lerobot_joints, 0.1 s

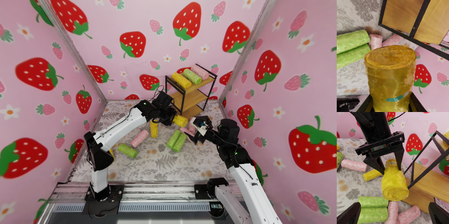R joints 5 47 46 -23 -37 -36, 265 -180 300, 68 66 -32, 73 -59 35, 92. L joints -47 117 120 -54 7 -101, 348 -94 256, 34 -54 -77, 67 -44 60, 43. Camera -52 -56 799, 64 0 -77, -1 -100 0
{"right_j1.pos": 5.4, "right_j2.pos": 46.6, "right_j3.pos": 46.5, "right_j4.pos": -23.5, "right_j5.pos": -36.9, "right_j6.pos": -36.2, "right_grip.pos": 98, "left_j1.pos": -46.8, "left_j2.pos": 116.6, "left_j3.pos": 119.8, "left_j4.pos": -54.3, "left_j5.pos": 6.7, "left_j6.pos": -101.0, "left_grip.pos": 46}

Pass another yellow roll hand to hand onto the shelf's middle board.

{"right_j1.pos": 6.2, "right_j2.pos": 47.8, "right_j3.pos": 45.2, "right_j4.pos": -23.0, "right_j5.pos": -35.7, "right_j6.pos": -35.9, "right_grip.pos": 98, "left_j1.pos": -46.9, "left_j2.pos": 115.7, "left_j3.pos": 119.7, "left_j4.pos": -55.2, "left_j5.pos": 5.9, "left_j6.pos": -100.7, "left_grip.pos": 17}
